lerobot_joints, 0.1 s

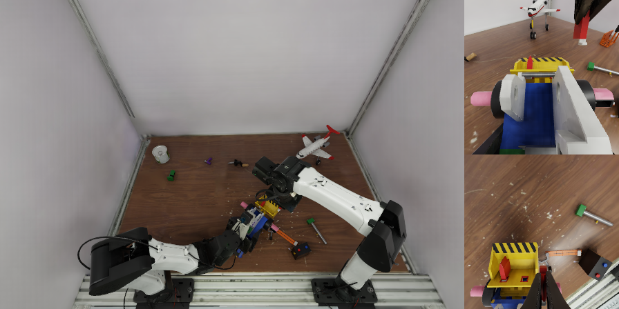R joints 45 97 90 -81 17 86, 250 -119 169, 21 -19 -96, -67 -75 0, 8. L joints -70 81 20 37 -25 -10, 195 -3 98, 69 -62 -38, -67 -74 0, 72. Camera -110 37 879, 64 3 -77, 1 -100 -4
{"right_j1.pos": 45.0, "right_j2.pos": 97.0, "right_j3.pos": 90.1, "right_j4.pos": -81.0, "right_j5.pos": 16.8, "right_j6.pos": 86.5, "right_grip.pos": 8, "left_j1.pos": -69.7, "left_j2.pos": 81.1, "left_j3.pos": 19.9, "left_j4.pos": 37.4, "left_j5.pos": -25.2, "left_j6.pos": -10.4, "left_grip.pos": 78}

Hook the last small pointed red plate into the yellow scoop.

{"right_j1.pos": 45.0, "right_j2.pos": 98.2, "right_j3.pos": 90.0, "right_j4.pos": -79.8, "right_j5.pos": 16.9, "right_j6.pos": 86.5, "right_grip.pos": 1, "left_j1.pos": -69.7, "left_j2.pos": 81.1, "left_j3.pos": 19.9, "left_j4.pos": 37.4, "left_j5.pos": -25.2, "left_j6.pos": -10.4, "left_grip.pos": 67}
